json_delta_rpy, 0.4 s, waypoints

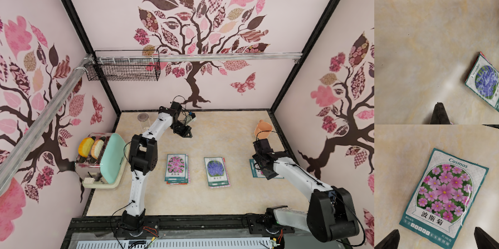R 259 -342 78, 33 -39 -86, -91 -38 -17, 88. L 437 51 110, 2 -59 -81, -70 -59 41, 0. Camera -129 73 881, 65 -1 -76, -2 -100 -1

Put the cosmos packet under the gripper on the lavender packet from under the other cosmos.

{"right": {"position": {"x": -8.1, "y": -55.1, "z": -20.4}, "rotation": {"roll": -9.6, "pitch": -3.6, "yaw": -23.1}}, "left": {"position": {"x": 0.2, "y": -0.2, "z": 0.0}, "rotation": {"roll": 0.1, "pitch": -0.3, "yaw": -0.4}}}
